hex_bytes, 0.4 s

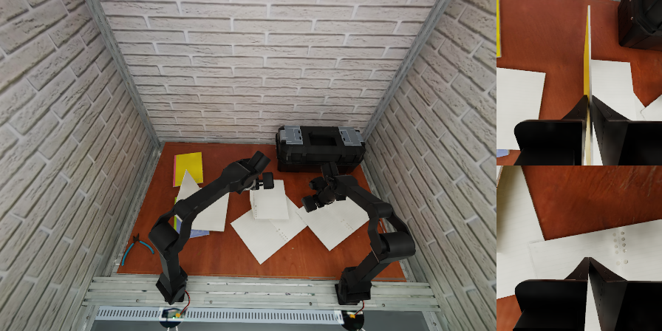R 317 833 462, -7 97 23, 93 -2 37, 0. L 14 712 480, 10 86 50, 99 -13 2, 2. Camera 890, 1 78 63, 100 -1 0

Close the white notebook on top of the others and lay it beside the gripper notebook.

800800800800800800FFF7606037B981280A7DDFEF
